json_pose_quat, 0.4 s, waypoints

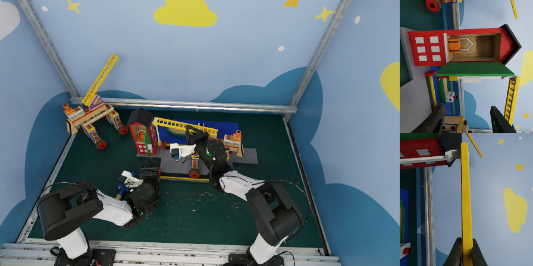R 423 -36 253, 82 57 7, -3 -8 100, 10. L 325 107 153, 99 13 -1, 1 -2 100, 55. Camera -115 -76 901, 62 -1 -78, 3 -100 3
{"right": {"position": [0.423, -0.036, 0.253], "rotation": [0.321, 0.333, 0.596, 0.656], "gripper": 0.010}, "left": {"position": [0.325, 0.107, 0.153], "rotation": [0.460, 0.474, 0.528, 0.534], "gripper": 0.055}}

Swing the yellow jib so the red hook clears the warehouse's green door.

{"right": {"position": [0.446, -0.040, 0.252], "rotation": [0.388, 0.393, 0.565, 0.613], "gripper": 0.006}, "left": {"rotation": [0.459, 0.473, 0.529, 0.534], "gripper": 0.056}}
